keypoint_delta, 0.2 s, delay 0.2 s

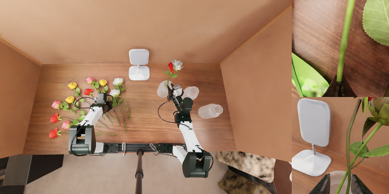R 194 761 268, -35 18 92, 92 -9 37, 25. L -271 983 149, -10 98 15, 84 0 54, 4. Camera 998, 4 97 24, 100 -4 0

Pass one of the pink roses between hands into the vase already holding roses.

R501489437487494495493492502 L501462501501499502508500507
